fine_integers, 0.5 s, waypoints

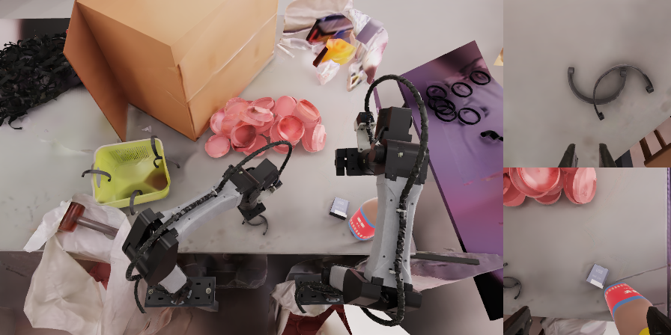R 271 -268 319, 48 2 -88, 3 -100 -1, 93. L 232 16 119, 17 0 -99, -83 -54 -14, 19. Camera -100 -12 974, 48 2 -88, -1 -100 -2
27060,-26773,31891,-30308,-423,-7706,9319,23185,1596,11908,-26742,14658,-2287,1917

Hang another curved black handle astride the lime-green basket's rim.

27062,-26778,31908,-30308,-422,-7717,9320,22785,1500,8509,-26498,15329,-1569,1902
